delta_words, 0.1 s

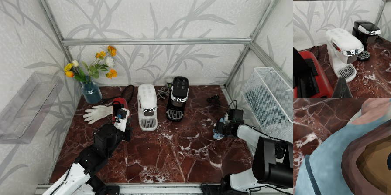R 455 818 431, 16 88 44, 94 0 -35, 66. L -86 599 370, 40 27 88, 91 1 -42, 0. Camera 861, -1 76 65, 100 1 0

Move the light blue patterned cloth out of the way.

R right 14 up 6 away 10 tipaway 4 tipright 2 close 40 L right 0 tipaway 0
